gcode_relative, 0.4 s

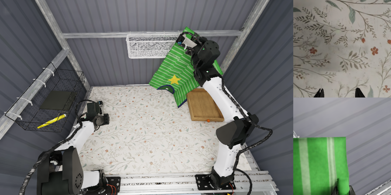R 578 -200 524, 95 -6 30, -30 -36 88, 12. L 356 338 89, 57 4 -82, 8 -100 1, 37. Camera -54 60 794, 64 -1 -77, -2 -100 -1

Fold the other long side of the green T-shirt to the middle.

T1 G91 G1 X22.0 Y-2.2 Z1.1 A-0.9 B-3.8 C-0.8 S0.0
T2 G91 G1 X0.0 Y0.0 Z0.0 A0.0 B0.0 C0.0 S37.4
